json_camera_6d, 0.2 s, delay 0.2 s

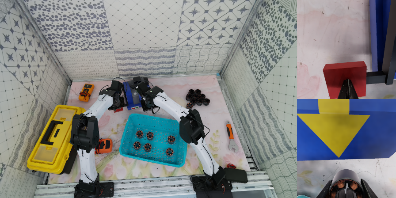R 8 47 1065, -1 26 97, 96 -27 8, 43. L -200 45 1084, -6 24 97, 98 -17 10, 2. Camera 995, -1 -56 -83
{"right": {"position": [0.008, 0.047, 1.065], "rotation": [-0.282, -0.928, 0.243, 0.959, -0.269, 0.083], "gripper": 0.043}, "left": {"position": [-0.200, 0.045, 1.084], "rotation": [-0.192, -0.955, 0.228, 0.980, -0.173, 0.101], "gripper": 0.002}}

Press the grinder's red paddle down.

{"right": {"position": [0.032, 0.045, 1.026], "rotation": [-0.268, -0.925, 0.268, 0.963, -0.252, 0.094], "gripper": 0.032}, "left": {"position": [-0.199, 0.063, 1.108], "rotation": [-0.185, -0.947, 0.262, 0.981, -0.162, 0.107], "gripper": 0.002}}
